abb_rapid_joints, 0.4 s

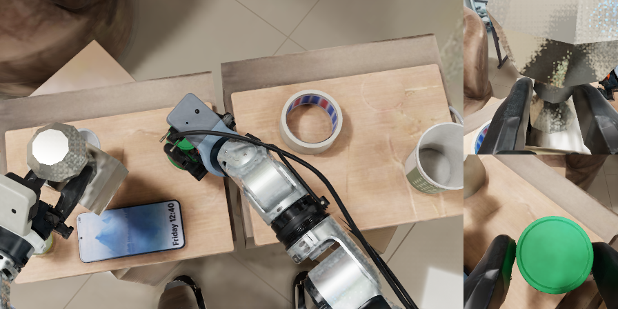R joints -55 8 16 51 6 42 11, 397 62 79, 57 47 -67, 64 -77 0, 58. L joints -11 39 23 -15 -23 47 -50, 337 195 226, 80 -56 -23, -57 -82 1, 31. Camera 150 31 920, 24 -4 -97, -15 -99 0
T_ROB_R: MoveAbsJ [-54.5,8.5,15.5,50.7,5.6,41.7,11.2], vmax, fine, tool0;
T_ROB_R: g_MoveTo 57.7;
T_ROB_L: MoveAbsJ [-11.2,39.1,23.1,-14.6,-23.2,46.8,-50.3], vmax, fine, tool0;
T_ROB_L: g_MoveTo 31.1;

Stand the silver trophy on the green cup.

T_ROB_R: MoveAbsJ [-54.7,9.4,15.8,51.1,5.1,42.0,10.7], vmax, fine, tool0;
T_ROB_R: g_MoveTo 17.0;
T_ROB_L: MoveAbsJ [-11.3,39.2,23.2,-14.7,-23.3,46.8,-50.3], vmax, fine, tool0;
T_ROB_L: g_MoveTo 0.0;
